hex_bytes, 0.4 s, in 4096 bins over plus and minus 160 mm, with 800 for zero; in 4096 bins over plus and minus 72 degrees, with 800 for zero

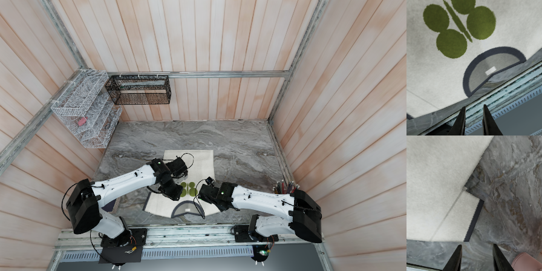R 105 809 280, 17 88 44, 73 -41 55, 36. L -135 798 269, 16 98 -13, 84 -21 -51, 21. Camera 900, 0 77 63, 100 1 0

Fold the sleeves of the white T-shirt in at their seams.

84C89D91F8DB5E1BBF9C77472467E88D28604899C2
